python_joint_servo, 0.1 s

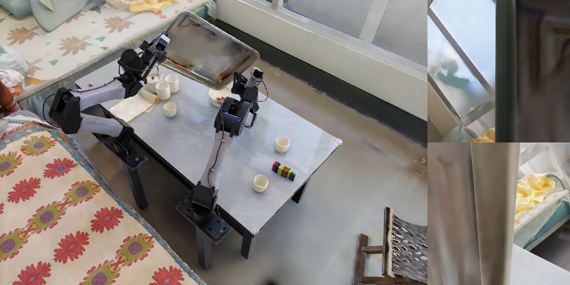R joints 19 144 91 72 -42 44, 549 78 170, 47 85 23, 80 -29 -53, 10. L joints -2 46 31 39 -13 47, 312 261 399, 90 20 38, 41 -67 -62, 10. Camera -387 -638 1106, 47 43 -77, 68 -74 0
right.servo_j([0.339, 2.522, 1.581, 1.249, -0.728, 0.766])
right.gripper.move(0.010)
left.servo_j([-0.041, 0.805, 0.539, 0.682, -0.233, 0.818])
left.gripper.move(0.010)

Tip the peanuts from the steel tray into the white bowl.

right.servo_j([0.336, 2.461, 1.576, 1.151, -0.726, 0.732])
right.gripper.move(0.000)
left.servo_j([-0.007, 0.827, 0.631, 0.568, -0.215, 0.770])
left.gripper.move(0.000)
